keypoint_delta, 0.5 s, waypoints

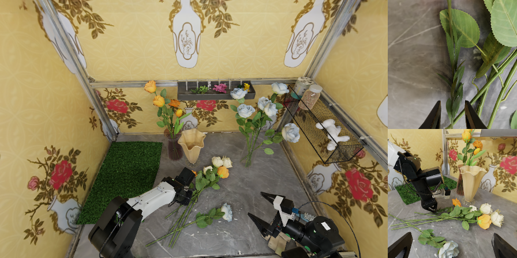R 227 617 218, -75 12 65, 66 -1 75, 94. L -59 837 333, 8 97 24, 94 1 -34, 29. Camera 877, 0 72 70, 100 0 0

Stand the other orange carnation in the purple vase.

R500500500497500497503500504 L500497505509497503501498507
